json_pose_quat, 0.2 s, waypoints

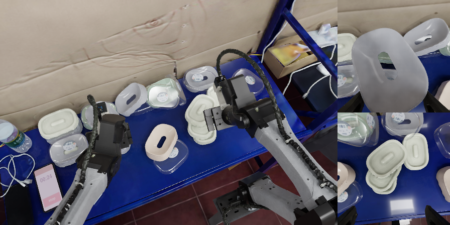R 247 -249 171, 46 -4 -88, -9 -100 0, 92. L 342 91 143, 71 -6 -70, -11 -99 -2, 82. Camera -41 45 922, 42 -17 -89, -38 -93 0
{"right": {"position": [0.247, -0.249, 0.171], "rotation": [0.011, 0.970, -0.043, 0.240], "gripper": 0.092}, "left": {"position": [0.342, 0.091, 0.143], "rotation": [0.010, 0.920, -0.053, 0.389], "gripper": 0.082}}

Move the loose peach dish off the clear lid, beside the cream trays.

{"right": {"position": [0.247, -0.250, 0.171], "gripper": 0.093}, "left": {"position": [0.362, 0.120, 0.152], "rotation": [-0.049, 0.906, 0.074, 0.414], "gripper": 0.075}}
